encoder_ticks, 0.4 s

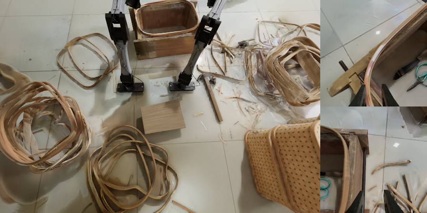R joints -28 118 131 -67 -21 -29, 473 -381 291, 65 6 -76, 13 -99 4, 31. L joints -2 122 123 -54 21 24, 540 115 239, 55 -38 -74, -56 -83 1, 26. Camera -414 5 898, 28 -3 -96, -4 -100 2
1731,3392,3543,1281,1814,1713,31,2024,3434,3453,1430,2285,2326,26

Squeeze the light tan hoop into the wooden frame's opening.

1802,3406,3536,1274,1858,1778,30,1979,3306,3310,1466,2133,2133,26
